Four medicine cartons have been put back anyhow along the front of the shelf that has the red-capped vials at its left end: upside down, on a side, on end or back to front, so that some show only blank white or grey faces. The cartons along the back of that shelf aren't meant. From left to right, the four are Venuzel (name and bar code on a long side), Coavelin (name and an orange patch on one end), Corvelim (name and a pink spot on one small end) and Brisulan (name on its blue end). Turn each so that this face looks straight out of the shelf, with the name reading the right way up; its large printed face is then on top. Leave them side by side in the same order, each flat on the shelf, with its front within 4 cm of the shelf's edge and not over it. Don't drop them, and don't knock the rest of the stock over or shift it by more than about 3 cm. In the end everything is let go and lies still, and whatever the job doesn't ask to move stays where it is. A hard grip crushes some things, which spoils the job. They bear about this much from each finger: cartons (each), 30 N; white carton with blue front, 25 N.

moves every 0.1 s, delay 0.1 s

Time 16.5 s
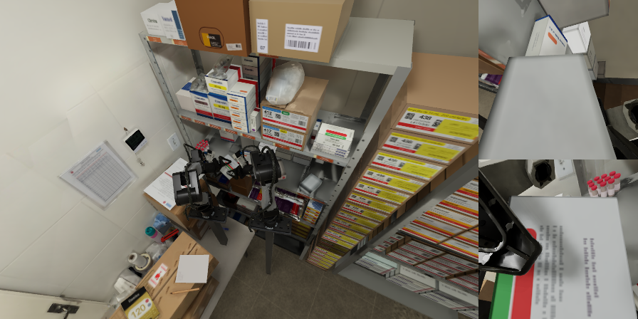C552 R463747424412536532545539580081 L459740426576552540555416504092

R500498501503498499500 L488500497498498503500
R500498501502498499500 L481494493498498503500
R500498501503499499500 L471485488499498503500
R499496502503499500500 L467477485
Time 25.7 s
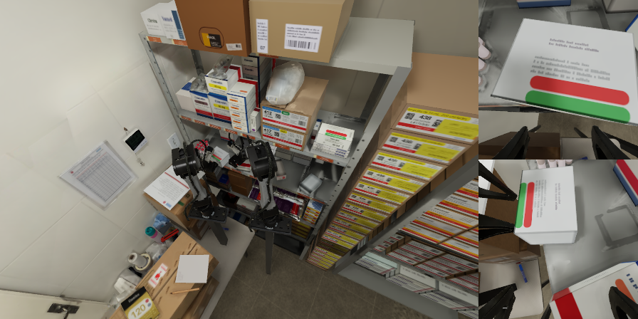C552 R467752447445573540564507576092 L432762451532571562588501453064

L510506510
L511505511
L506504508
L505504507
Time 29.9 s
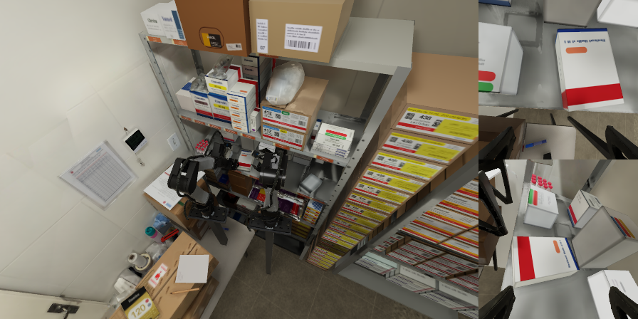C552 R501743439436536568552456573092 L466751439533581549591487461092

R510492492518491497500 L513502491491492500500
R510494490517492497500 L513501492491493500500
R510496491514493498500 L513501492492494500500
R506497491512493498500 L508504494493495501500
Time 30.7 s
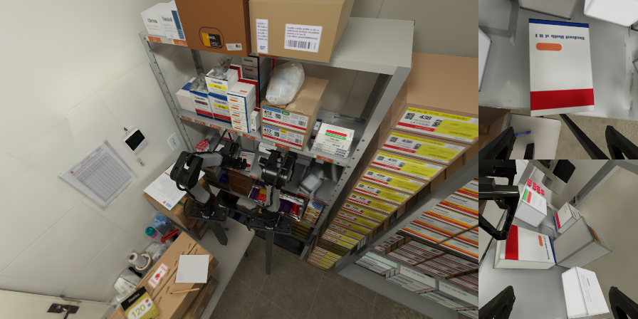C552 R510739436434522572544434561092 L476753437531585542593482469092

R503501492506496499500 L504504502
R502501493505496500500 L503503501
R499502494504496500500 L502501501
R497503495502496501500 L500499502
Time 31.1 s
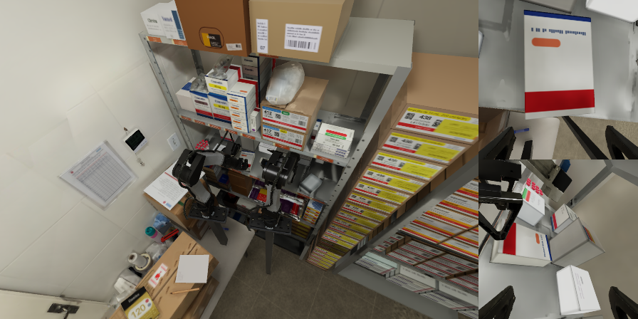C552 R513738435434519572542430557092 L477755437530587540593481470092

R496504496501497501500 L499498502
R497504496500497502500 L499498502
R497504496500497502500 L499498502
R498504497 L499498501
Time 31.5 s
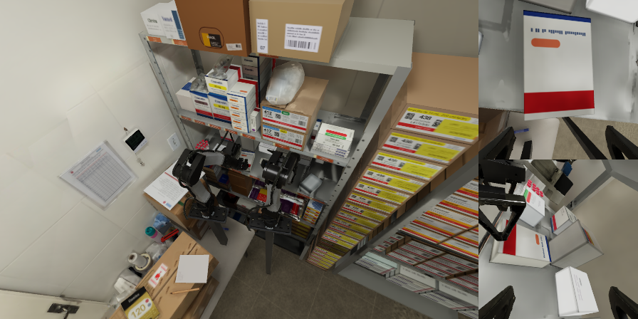C552 R512738435432518572541429557092 L477755437530586540594481470092

R498502498
hold
hold
hold
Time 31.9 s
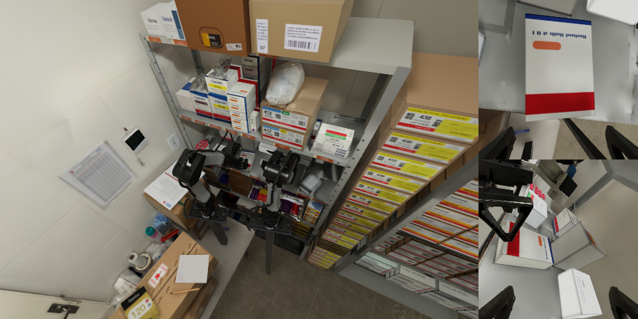C552 R512739434431517570541429557092 L477755437530586541594482470092

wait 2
L502502504501499499500
L505504509503499498500
L506509511503499498500
L506513510
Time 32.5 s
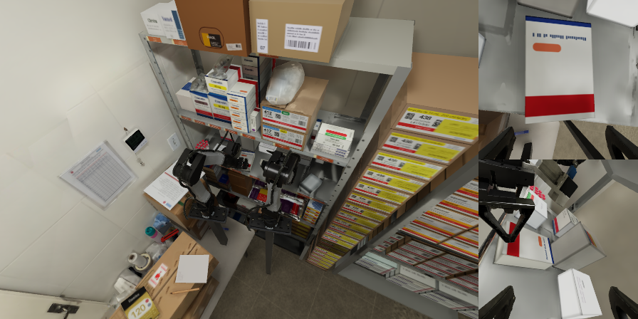C552 R512739434431517570541429557092 L478755438530586542594482471092

L506514508501499499500
L506513506
L508510504
L511507504502500499500
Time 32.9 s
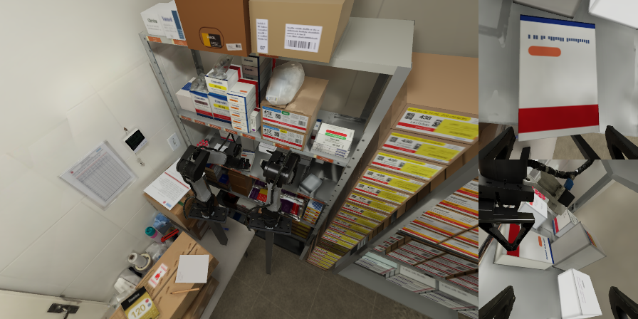C552 R512739434431517570541429557092 L479759440530586542594481471092

L506510505501500501500
L501512507501499502500
L497511507
L497508506502498504500
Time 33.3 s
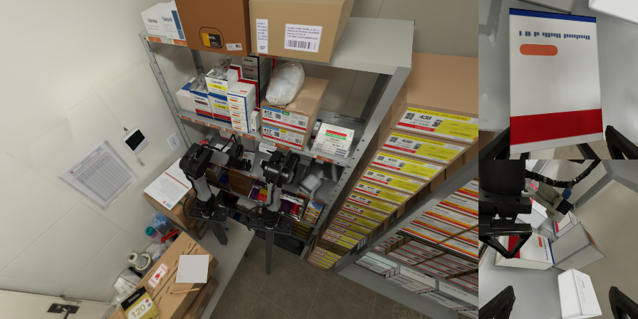C552 R512739434431517570541429557092 L481762440529586542594483471092

L498506506503499506500
L498507505503499508500
L498508504503499509500
L497508504503499509500
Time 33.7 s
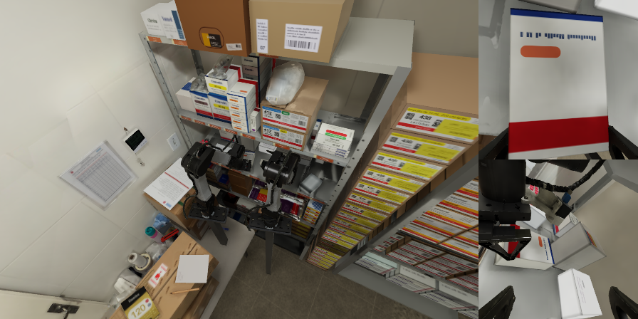C552 R512739434431517570541429557092 L481763442524587544595488471092

L496509503503499510500
L497509502502500509500
L499509501502501508500
L498508500501501506500
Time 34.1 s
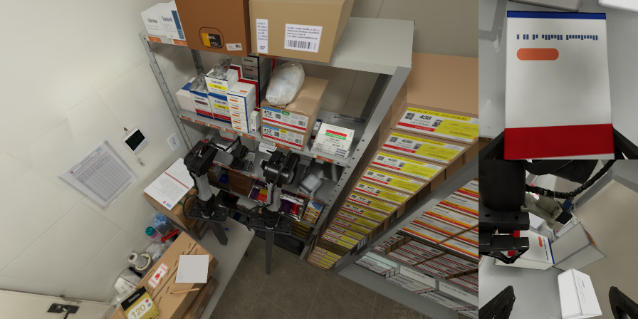C552 R512739434431517570541429557092 L482765442518587546596496471092

L497507500500500504500
L496506501500500503495
L497505501500500503495
L497505501500500502492
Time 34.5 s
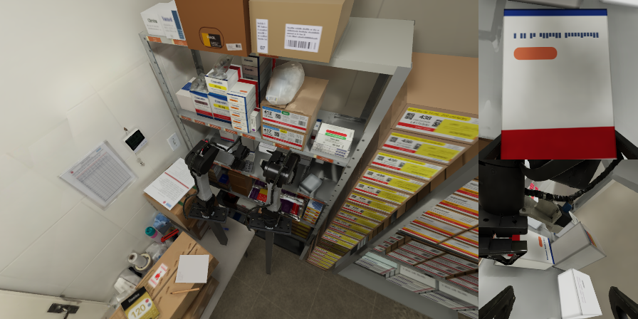C552 R512739434431517570541429557092 L482765442515587547596499471090

L498505500500501502493
L498505500499501502494
L498505500499501502495
L498505500499500502506
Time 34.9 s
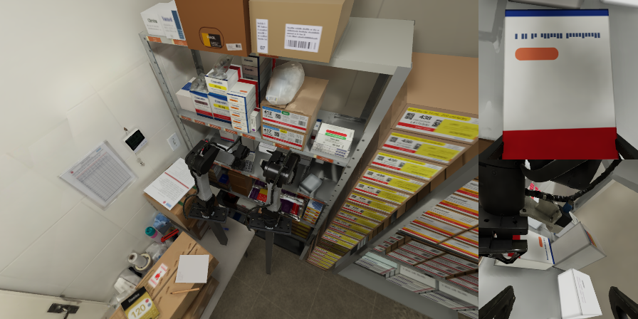C552 R512739434431517570541429557092 L482765443515587547596499471087

L497505498
L497505497
L496505497
L496505497
L497505497
L497505497
L497505497
L496505497
L496505497
L497504497
R499499500501500499500 L496491497499501501500
R497499500502500497500 L496478497500502501500
R495498500504500496500 L492469497502510502500
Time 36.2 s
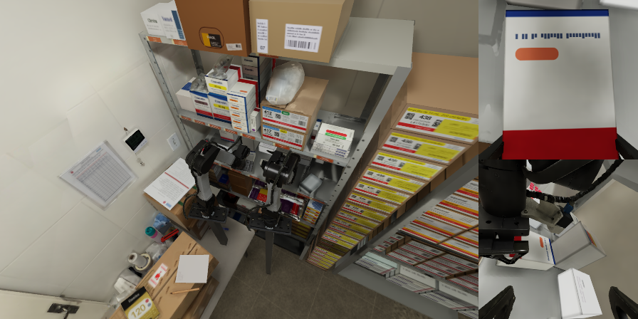C552 R512739434431517571541429557092 L482765443515587547595500470087

R494497500505500494500 L491460498506517501500
R492494500508500492500 L492459502510522499500
R492491501510499491500 L493465501511525499500
R491490504510499491500 L495475498511527500500
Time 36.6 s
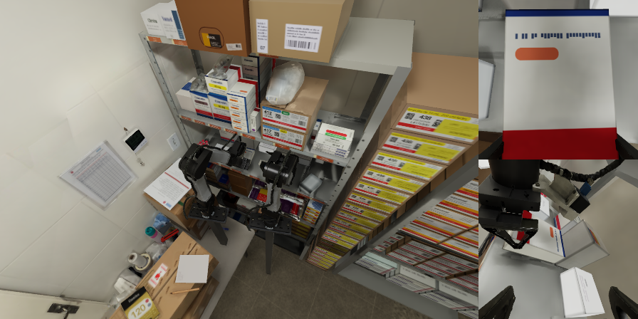C552 R510740434432519571540428557092 L478757444518585550591505458087

R490489508510499492500 L498477498513529500500
R492490507509499493500 L502475501515529499500
R495491505508500495500 L505471504517529498500
R498493503506500496500 L508470506519529497500
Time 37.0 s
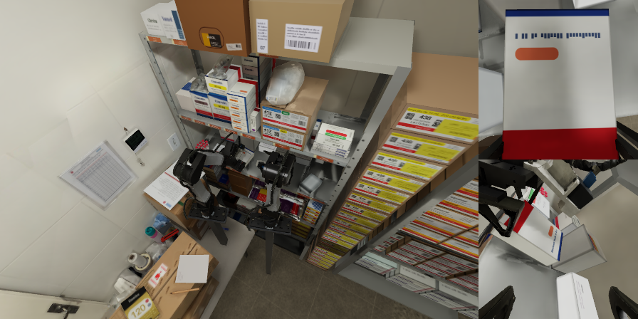C552 R508739435433518572536423553092 L473754442526583550578513438087

R498494502504500497500 L509471506520530497500
R498495501503499498500 L510472506520530498500
R497495501503499498500 L512471507520530498500
R498495501503499498500 L513470509521530497500
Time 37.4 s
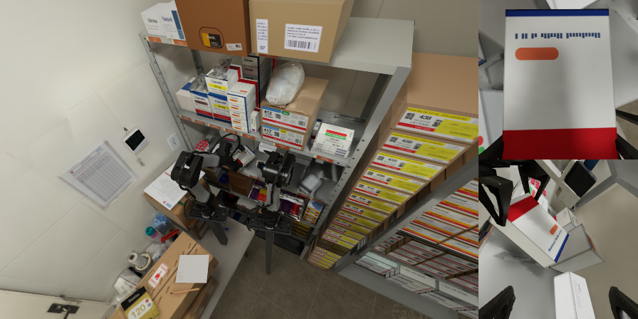C552 R508739435433518572535422552092 L472752443536578551560523423087

R498495501503499498500 L513471509522529497500
R500495501503500498500 L513472511522529497500
R500496500 L514473511522529497500
R500498500 L514476512522529498500
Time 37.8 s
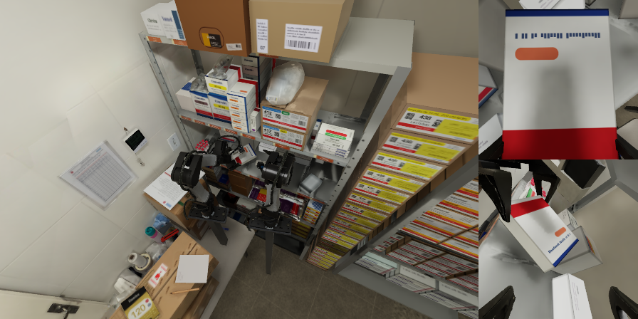C552 R508738436433518572534421551092 L473749446547571552539536415087

L515476513523529498500
L516474515524529497500
L517471517525529496500
L518470516526529496500
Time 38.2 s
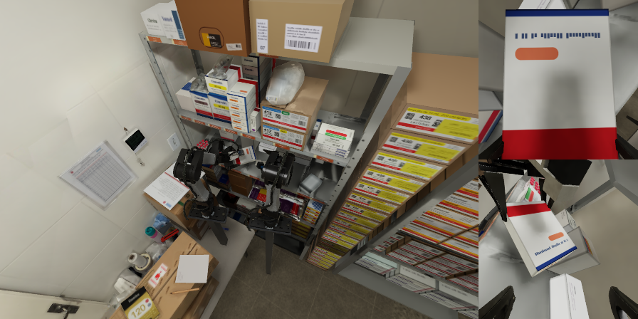C552 R508737436433517573533420550092 L473749448556567549517548414087

L519471514526529496500
L517473509521522495500
L516474508520522495500
L516475507521523495500
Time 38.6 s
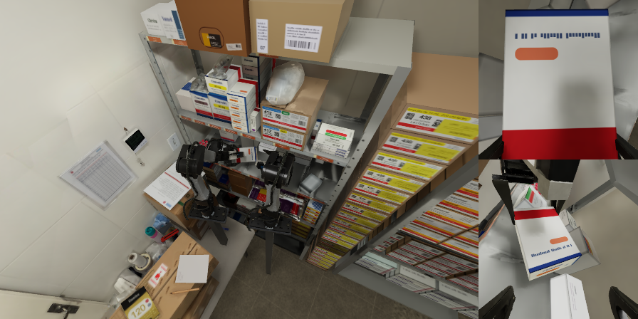C552 R508738436433517573533420550092 L476748451566560545498562421087

L515477507522524495500
L515478506522523494500
L513477503518518494500
L511476502513513493500
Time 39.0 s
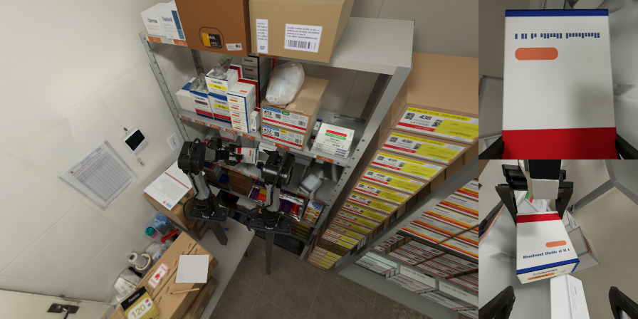C552 R508738436433517573533420550092 L478749453573555541484572432086

L509475502510509493500
L507476502507506493500
L506478502506505494500
L506479502505504494500
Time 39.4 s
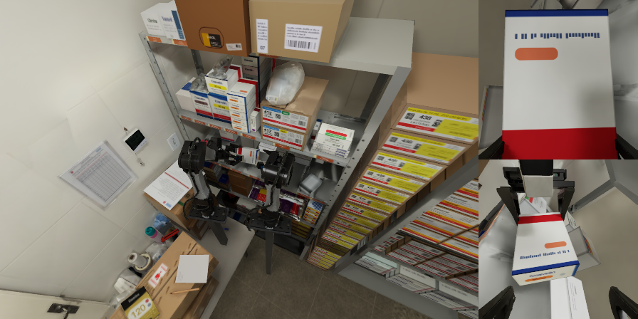C552 R508738436433517573533420550092 L479748453576552540481576437086

L505481502504504494500
L504484500503503495500
L503488499502502497500
L502492499
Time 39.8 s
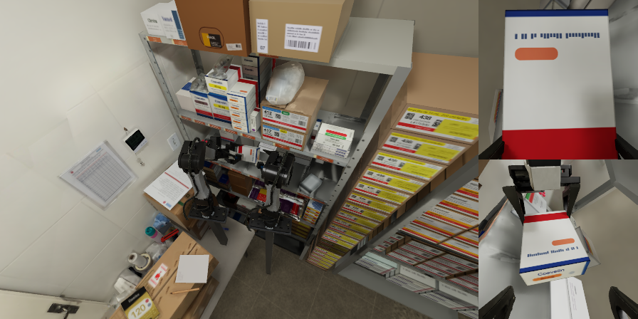C552 R508738436433517573533420550092 L480744454579547539482578440086

L501496500
hold
hold
L500502500
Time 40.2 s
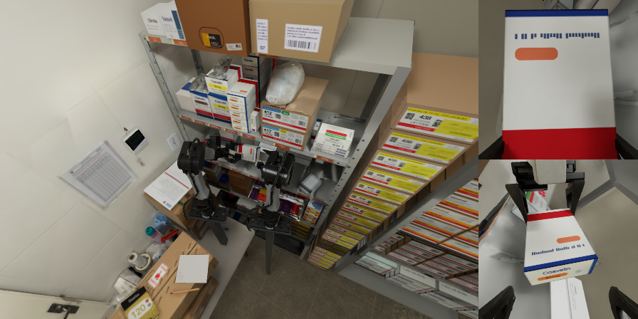C552 R508738436433517573533420550092 L480742454580546539483579442086

L500502500
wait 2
L500502499
L499502500
L499502500
L499502500
R499501505501501499500 L500502499
R497502510501501498500
R495505513 L499502500
R494505514 L499502500
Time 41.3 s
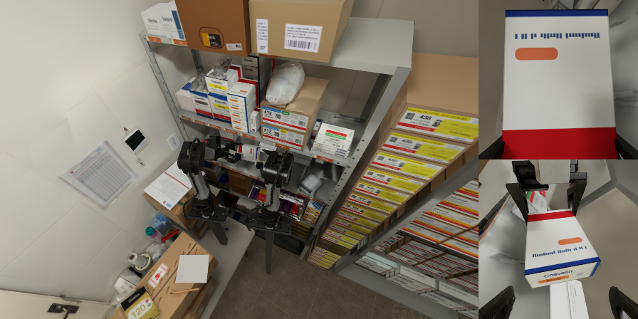C552 R506738436433518572532419550092 L480742454580546539483579441086

R496501516500501499500
R497497516
R500492517
R500492516502502500500
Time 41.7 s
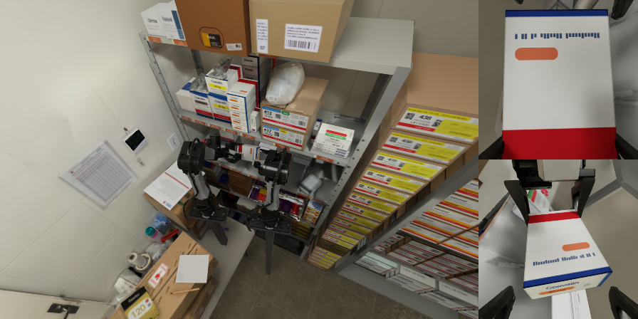C552 R504740439433519572531419550092 L480742454580546539483579441086

R500495514
R499499512
R497500511500501501500
R496498512
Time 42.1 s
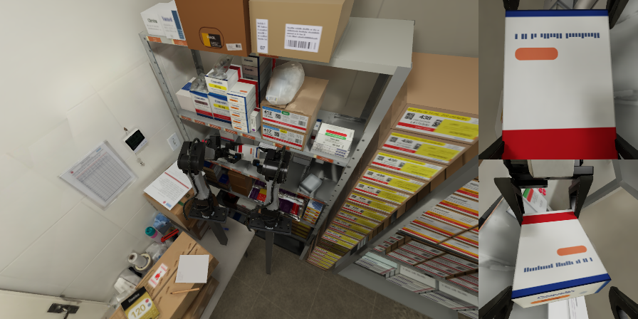C552 R502740442434519572531419550092 L480742454580546539483579441086

R496499509499499499500
R497501507497498498500
R497501505497496497500
R497501504497496496500 L501499498
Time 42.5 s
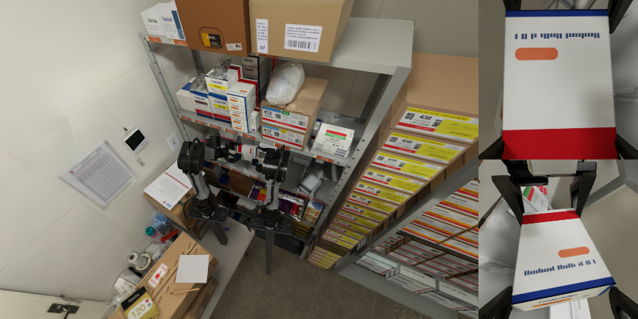C552 R501741443433521572530420552092 L479743455578547541483579441086

R496500502497496496500 L503499497
R496500501497496496500 L503498496500503498500
R495500501497495496500 L504498496500503498500
R495500500497495496500 L503499497
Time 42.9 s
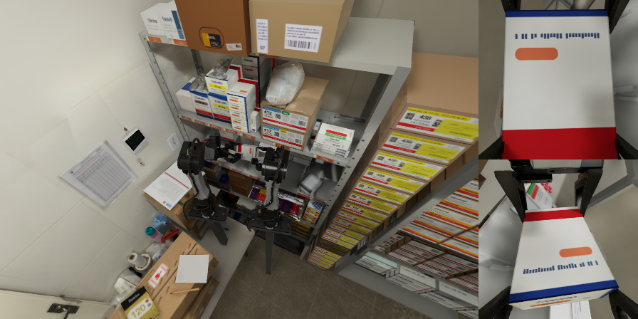C552 R501741444432525569526420554092 L479743454579547540483579441086

R496500500497496496500
R495500499497496496500
R495500499497495496500
R495501499497495496500
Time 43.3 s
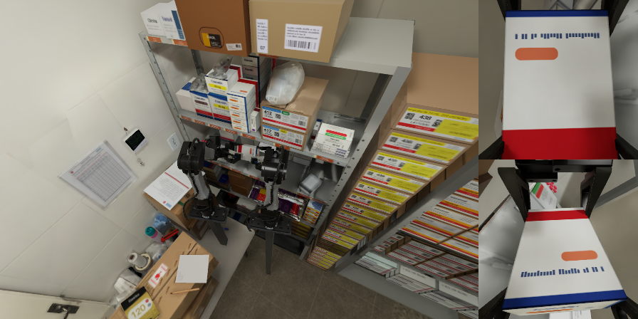C552 R500741445431529567521420556092 L480743454580546539483579441086

R496499500497496497500
R496496501498496497500 L499501502
R496496501499497498500 L499501502
R496496500 L499501502
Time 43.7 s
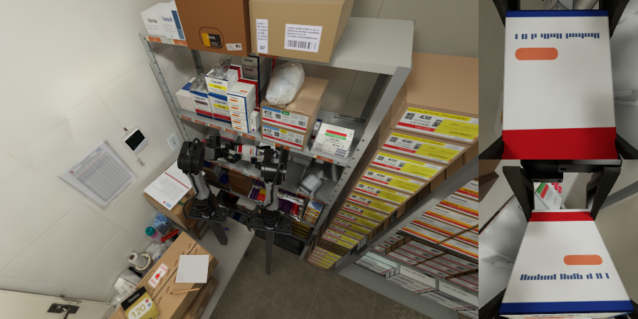C552 R500742445430532564517420558092 L480742454580546538483579441086

R498496500500498499495 L499501501
R497496500499498500495 L499501501
R497496500499498500492 L499501501
R497497500499498500493 L499501502
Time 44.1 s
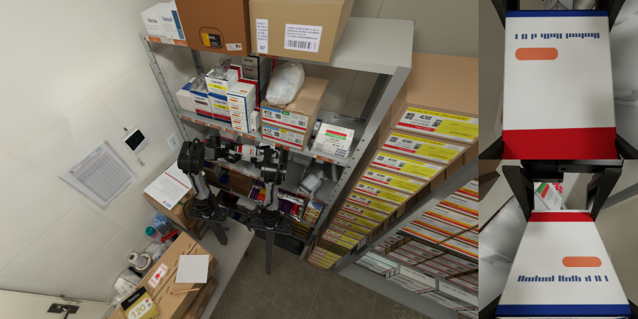C552 R500741445430533564515420558088 L480742453580546538483579441086

R497498499499499500494 L499500502
R497498499500499500495 L499500502
R497498499
R497498499500499501506
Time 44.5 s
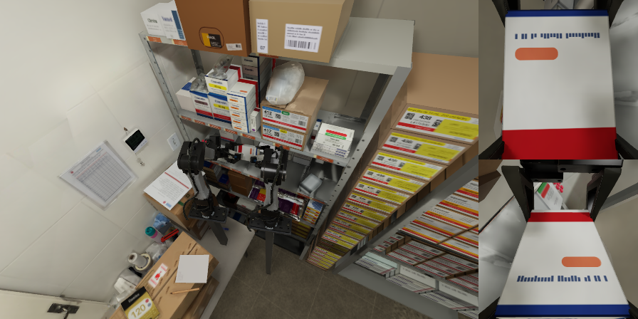C552 R500741446431534564515420559086 L480742453580546538484579441086

R497498499
R497499499
R497499499
R498499499
R498499499
R498499499
R498499499
R498499499
R498499500
R498499500
R498499500
R499499500
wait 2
L500500500500500500514
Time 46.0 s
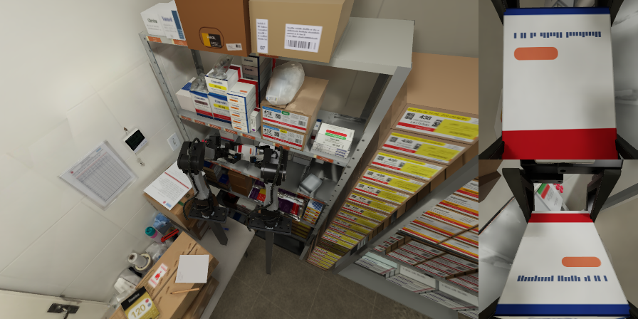C552 R499741446431534563515421559086 L480743454580546539484579441086

L500500499500500500507
L499500499500500500505
R506501502
R508502503500503498500 L496500494498501500500
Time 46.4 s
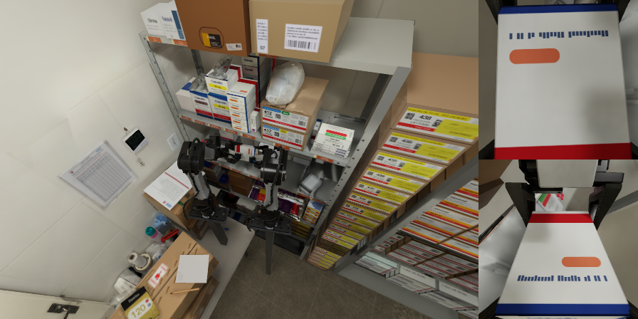C552 R497740445427532561514420559086 L480742454580546540483580442092

R508503503500503498500 L493499490497502500500
R507503503500503498500 L489496486497502500500
R506502503500503498500 L485492484497502500500
R506502502500503498500 L481486485498501499500
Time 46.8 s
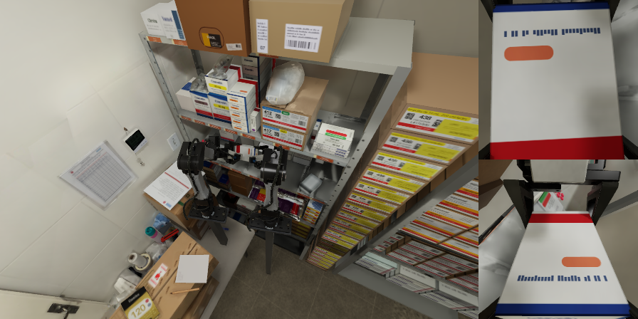C552 R497740445427532561514420559086 L478742453579547539482579442092

R505502502 L480485485499500498500
R505503502 L478485483496499497500
R504503502 L476483480494499495500
R503503500499505500500 L482485481488498491500
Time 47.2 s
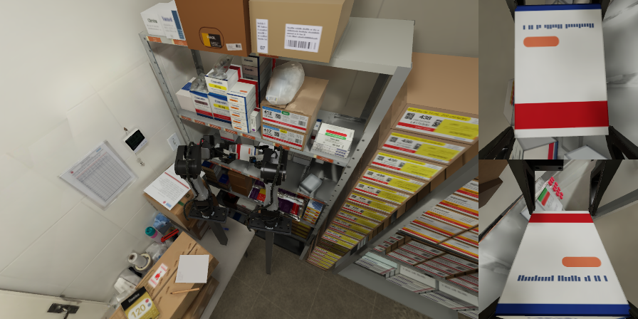C552 R498740445428532562515420558086 L471738452578547541483580442092

R502502498498507503500 L490487483483497487500
R499500495497510506500 L500492485478497484500
R497495496498513509500 L503492489475495482500
R496488498499516510500 L504492492474494481500
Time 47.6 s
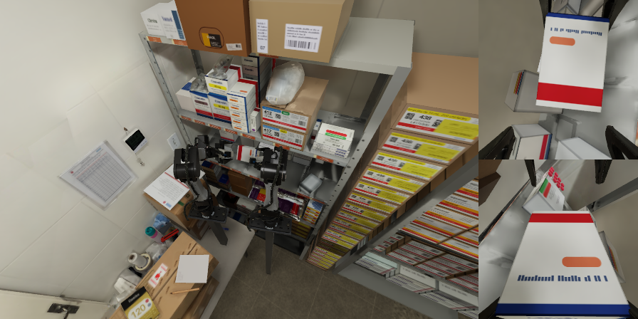C552 R499744443433535566521424561086 L467735450580544540493574433092

R494483500501517511500 L504493494473493481500
R492480502502518512500 L504495494472493481500
R493480503502520513500 L504495496472493481500
R493481503502520514500 L504493497473493481500
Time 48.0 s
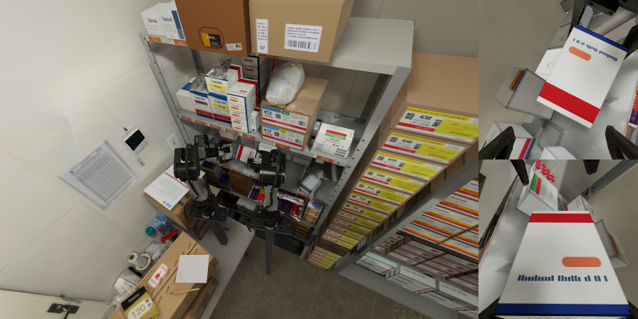C552 R497745441442534574537430561086 L468733449584540537508557418092

R494480504503521514500 L503493498473493481500
R495480504503522513500 L503491498474493482500
R495480504504522513500 L502492497474493482500
R496480504504522513500 L501492497473493482500
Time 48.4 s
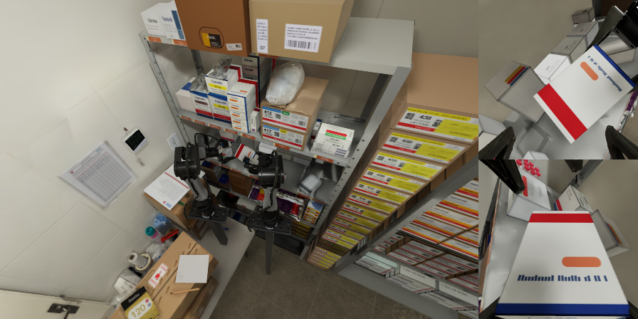C552 R494745440454533582554437555086 L469732449587536535522535409092

R498482504504523514500 L501493496473493482500
R499483503504524514500 L500494495472493482500
R500484502505524514500 L499494494472494482500
R501485501505524514500 L498496494472494482500
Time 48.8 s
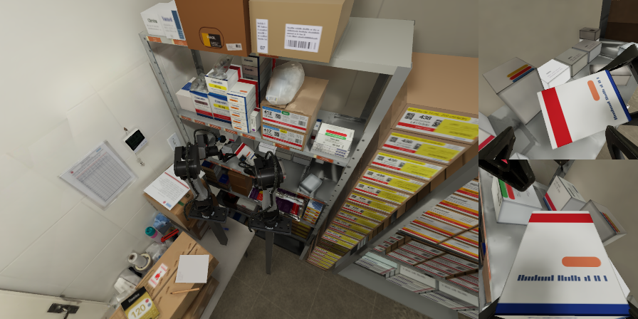C552 R491745439468533589569444546086 L469729451589530535533511406092

R502487501506525514500 L498496493472494482500
R503491500505525515500 L498497493471495483500
R504495499505525515500 L497495494471495483500
R506496499505525515500 L496494496472495483500
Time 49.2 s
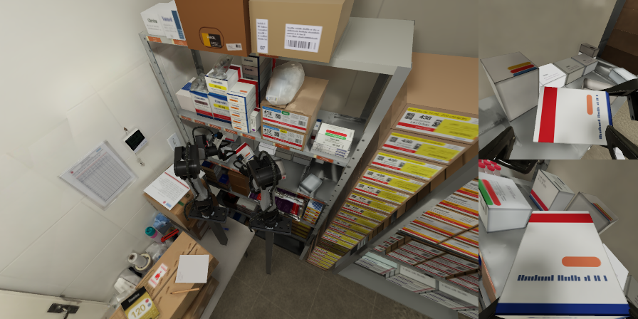C552 R489746438483531593581450531086 L469727451591525534539484409092

R505497500506525516500 L496494496472495483500
R504498502506525516500 L496496496472496483500
R501497505507525517500 L495496496472496483500
R499496508507524518500 L495496497472496484500
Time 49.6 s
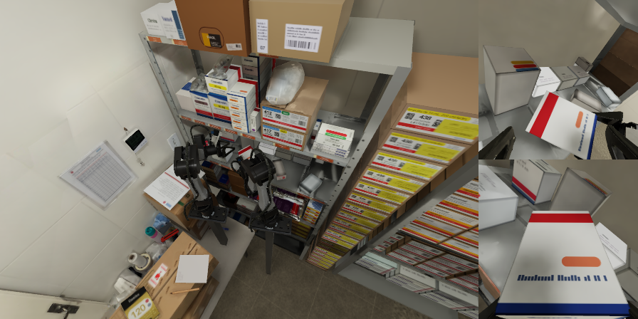C552 R489751436501533594589458514086 L467725452592520535540457419092

R499499508507524518500 L495495497472496484500
R499505507505524518500 L495495498472496485500
R498510506504523517500 L495496498472497485500
R496511507504523517500 L494496499471496485500
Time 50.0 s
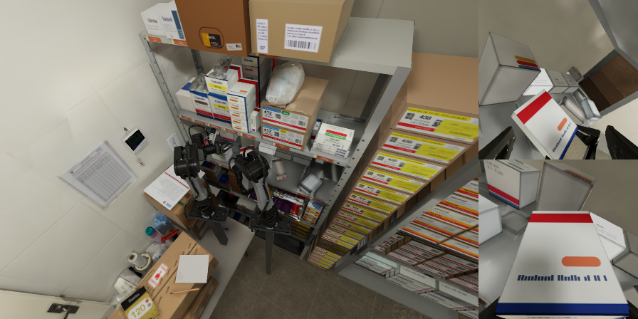C552 R487753439516532593595470494086 L466723453592516535536434434092

R496512506504522517500 L495496499471496485500
R495512506504522516500 L495495500472496485500
R495513505505522515500 L495495500472496485500
R495514504505521513500 L494496500472496486500
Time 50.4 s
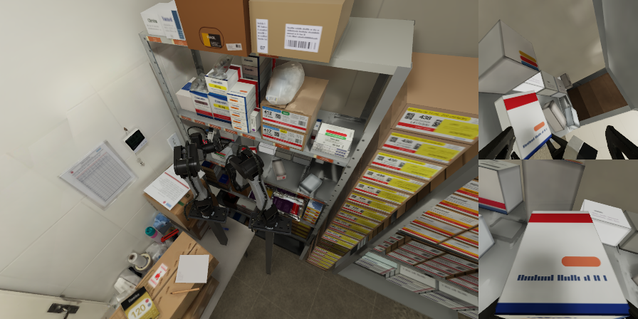C552 R484757443529534590595484475086 L465720455592512536529416454092

R497515502505519511500 L494497499474497487500
R500512499505515508500 L495498498479498489500
R502511497504511505500 L496499498484499492500
R501509496504507503500 L497500498488499493500
